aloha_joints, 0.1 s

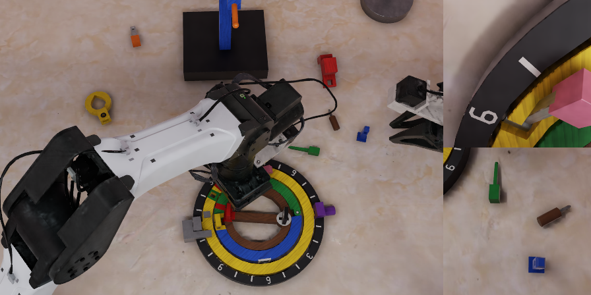R joints -14 109 72 -58 -42 -96, 337 -280 89, 12 67 -73, 98 -19 -1, 23. L joints -50 130 99 -60 0 5, 276 -19 17, 0 1 -100, -82 -58 -1, 63. Camera -6 -1 845, 39 0 -92, 0 -100 0
[-0.872, 2.266, 1.719, -1.038, -0.002, 0.090, 0.66, -0.253, 1.900, 1.250, -1.008, -0.733, -1.677, 0.24]

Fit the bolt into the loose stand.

[-0.863, 2.177, 1.719, -1.088, -0.004, 0.082, 0.55, -0.255, 1.926, 1.304, -0.982, -0.684, -1.618, 0.23]
